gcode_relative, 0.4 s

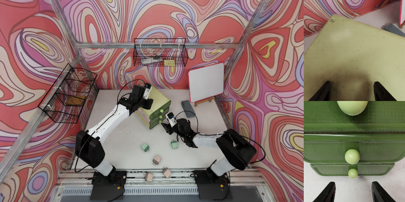R 326 -48 101, 70 59 -39, 64 -77 -1, 51. L 404 77 247, 66 -36 -66, -48 -88 -1, 61. Camera -129 53 883, 64 0 -77, -1 -100 0

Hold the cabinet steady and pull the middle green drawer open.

T1 G91 G1 X14.7 Y10.2 Z-1.2 A0.3 B-0.3 C-0.1 S49.9
T2 G91 G1 X0.3 Y0.9 Z-10.8 A-0.2 B-0.1 C0.0 S62.5
